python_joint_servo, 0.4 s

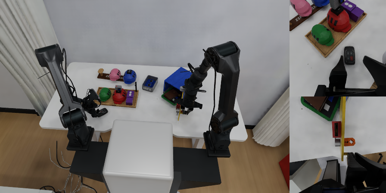R joints 27 108 -31 0 17 41, 201 -200 111, 1 1 -100, -21 -98 -1, 14. L joints 32 133 -22 57 -42 30, 239 297 53, 40 -43 -81, -77 -63 -5, 63. Camera -478 -11 983, 67 3 -74, 5 -100 0
right.servo_j([0.463, 1.877, -0.549, -0.006, 0.294, 0.708])
right.gripper.move(0.014)
left.servo_j([0.557, 2.328, -0.388, 0.992, -0.739, 0.522])
left.gripper.move(0.063)

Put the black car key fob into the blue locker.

right.gripper.move(0.007)
left.servo_j([0.564, 2.427, -0.456, 1.004, -0.738, 0.517])
left.gripper.move(0.062)
